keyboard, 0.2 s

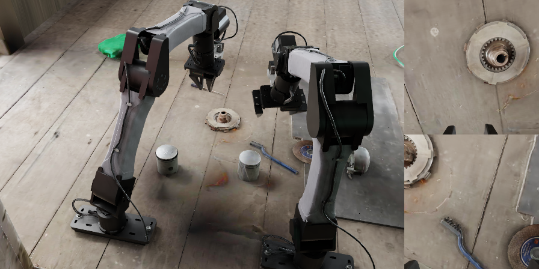R 205 659 859, -2 91 41, 100 -1 8, 91. L 14 648 966, 5 99 14, 92 1 -39, 26. Camera 787, 0 66 76, 100 0 0

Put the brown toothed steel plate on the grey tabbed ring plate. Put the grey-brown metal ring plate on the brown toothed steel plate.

L> z42
